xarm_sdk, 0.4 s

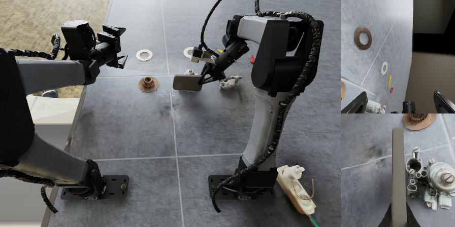R 383 -129 77, -20 63 -75, 96 -4 -29, 14. L 463 165 190, 87 -39 -29, 27 -12 96, 93. Camera -46 -4 560, 50 0 -87, 0 -100 0
right.set_servo_cartesian([382.9, -128.7, 77.1, -159.2, -36.5, 74.7])
right.set_gripper_position(128)
left.set_servo_cartesian([463.3, 165.3, 189.9, 107.1, 0.2, 65.7])
left.set_gripper_position(844)

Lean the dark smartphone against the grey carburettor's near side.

right.set_servo_cartesian([375.3, -132.9, 70.1, -155.1, -36.1, 72.8])
right.set_gripper_position(0)
left.set_servo_cartesian([461.0, 165.7, 183.9, 108.2, 0.6, 65.5])
left.set_gripper_position(850)
